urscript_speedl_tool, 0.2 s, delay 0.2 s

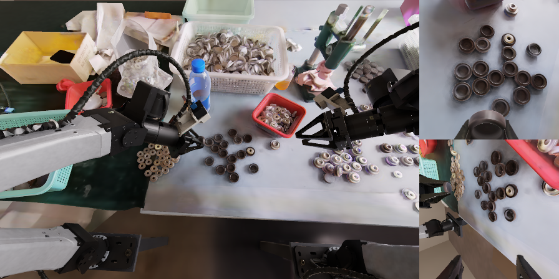R 231 392 211, -76 64 9, 64 77 2, 52. L -42 453 235, 68 71 17, 39 -16 -91, 29. Camera 550, -2 88 47, 100 2 0

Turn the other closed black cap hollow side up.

speedl(in_tool([-0.002, -0.001, 0.005, 0.00, 0.00, 0.00]), a=5) # right
rq_move(114) # right
speedl(in_tool([-0.018, -0.030, 0.023, 0.30, -0.64, -0.29]), a=5) # left
rq_move(193) # left
